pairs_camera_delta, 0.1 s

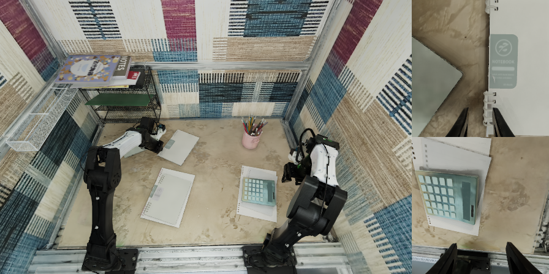R 356 186 827, -17 62 77, 98 18 6, 60. L -256 61 1074, 18 30 94, 90 33 -28, 29. Camera 905, 0 -63 -78

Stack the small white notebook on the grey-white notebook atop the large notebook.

R: position x=+0 y=+0 z=+0 grip=+1 | L: position x=+2 y=+22 z=+18 rotation rx=-2.4 ry=-0.7 rz=+0.6 grip=-3
